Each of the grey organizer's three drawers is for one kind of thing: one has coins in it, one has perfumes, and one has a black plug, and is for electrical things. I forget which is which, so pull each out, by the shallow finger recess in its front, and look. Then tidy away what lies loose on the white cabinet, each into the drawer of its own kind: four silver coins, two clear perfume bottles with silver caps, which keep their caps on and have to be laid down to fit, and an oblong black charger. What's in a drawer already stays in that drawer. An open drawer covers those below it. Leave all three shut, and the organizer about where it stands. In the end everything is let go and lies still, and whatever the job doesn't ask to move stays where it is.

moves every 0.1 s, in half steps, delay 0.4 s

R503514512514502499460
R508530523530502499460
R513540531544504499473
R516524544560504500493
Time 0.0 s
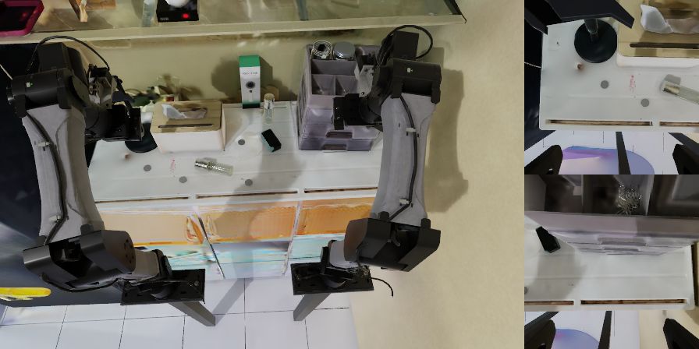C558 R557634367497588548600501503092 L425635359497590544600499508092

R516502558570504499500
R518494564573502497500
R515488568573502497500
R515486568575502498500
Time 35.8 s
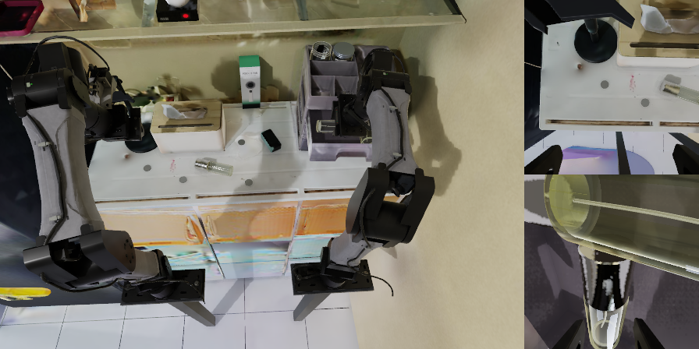C558 R553657382480590540504541409042 L425635359497590544600499508092

R503504494
R503504494
R503504494
R503504494
R503504494
R502504496
R502504496
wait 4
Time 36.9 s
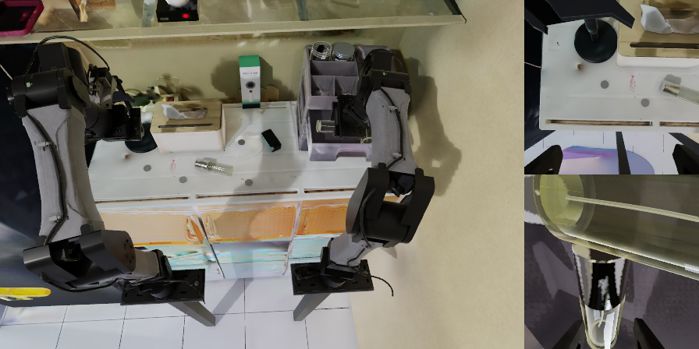C558 R552657381480590539503540409042 L425635359497590544600499508092

hold
R502474496
R503444492
R491406475506488497500
R478384460513480493500
R466406438513468489500
R455424425515462488500
R464448436513466487500
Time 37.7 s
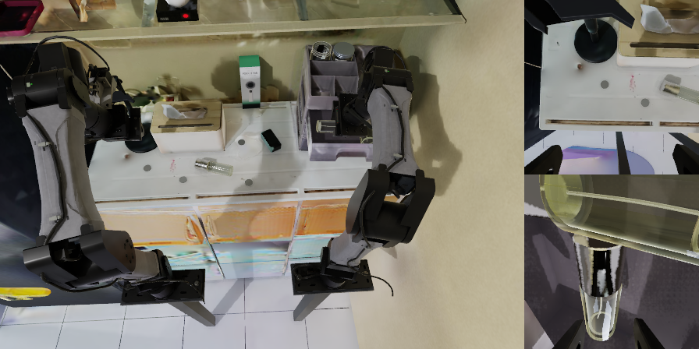C558 R552651380480590540504541409042 L425635359497590544600499508092

R464458440518462486500
R464466444520458484500
R458474439522452482527
R458482437522450482527
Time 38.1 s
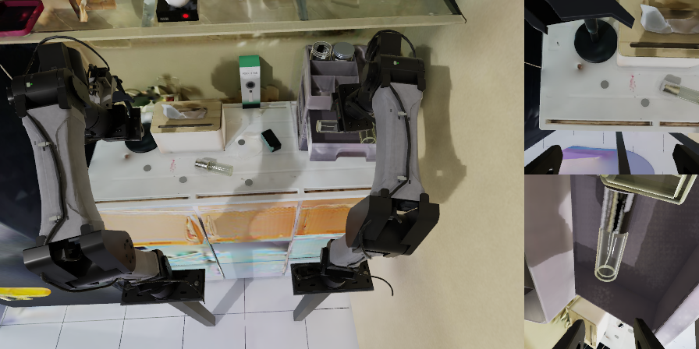C558 R546638370479588543519547414042 L425635359497590544600499508092

R459490446520450482515
R460496456518448480500
R459504468518448480500
R462508476518448480500
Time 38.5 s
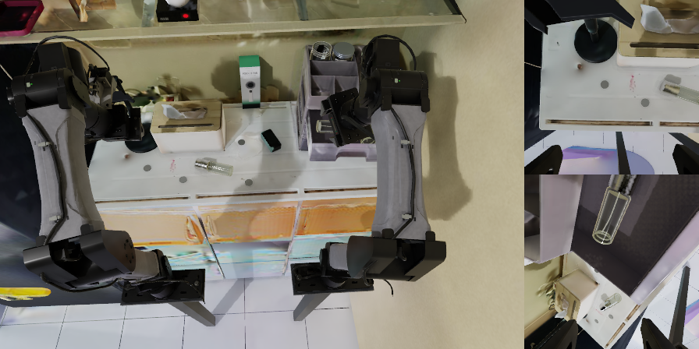C558 R540633360476585548540553426068 L425635359497590544600499508092

R461512490518448480500
R458510502518448478500
R452512515518446478500
R453514527520448478500
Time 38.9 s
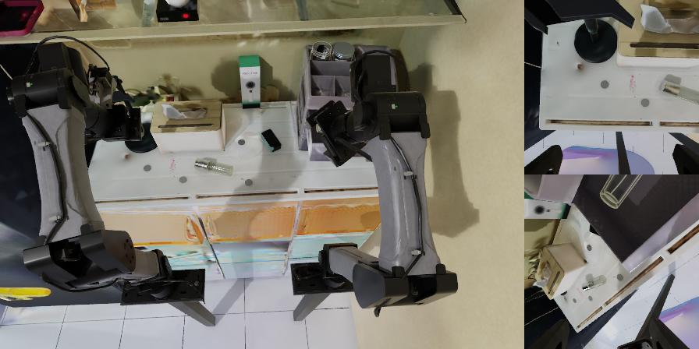C558 R533634351470583546562554443069 L425635359497590544600499508092

R452518541521450476500
R447524549519450476500
R442528554517450476500
R440530556517452476500
